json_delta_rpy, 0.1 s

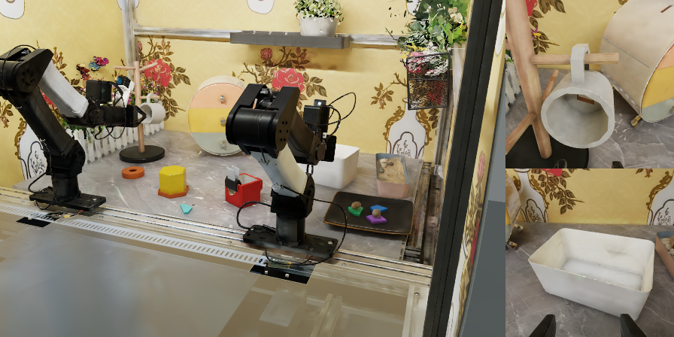R 293 -281 155, 95 20 -24, 19 -98 -6, 50. L 336 298 173, 97 -7 -22, -6 -100 5, 31. Camera -887 -568 528, 87 34 -34, 37 -93 0

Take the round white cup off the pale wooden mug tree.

{"right": {"position": {"x": -5.4, "y": -7.0, "z": -2.9}, "rotation": {"roll": 0.3, "pitch": 4.1, "yaw": -1.7}, "grip": 0.51}, "left": {"position": {"x": 8.1, "y": -2.4, "z": 0.2}, "rotation": {"roll": -0.5, "pitch": -0.1, "yaw": -0.3}, "grip": 0.28}}
